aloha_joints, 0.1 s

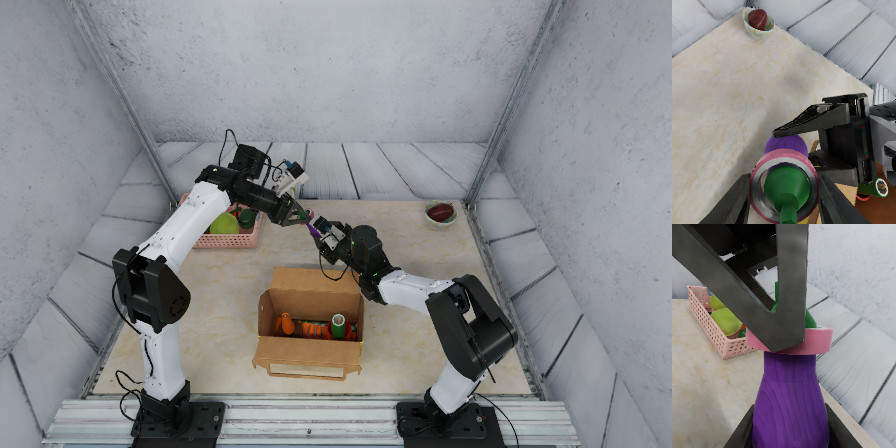R joints 32 95 50 38 -10 -25, 405 -14 231, 74 66 -13, 65 -65 40, 41. L joints -21 115 119 -60 43 21, 411 27 282, 13 -79 -60, -85 -41 34, 47. Camera -145 -56 875, 66 0 -75, 0 -100 1
[-0.359, 2.013, 2.069, -1.043, 0.757, 0.368, 0.51, 0.564, 1.664, 0.868, 0.668, -0.173, -0.433, 0.44]

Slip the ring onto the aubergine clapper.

[-0.372, 1.963, 1.994, -0.961, 0.740, 0.350, 0.49, 0.564, 1.661, 0.868, 0.683, -0.173, -0.436, 0.38]
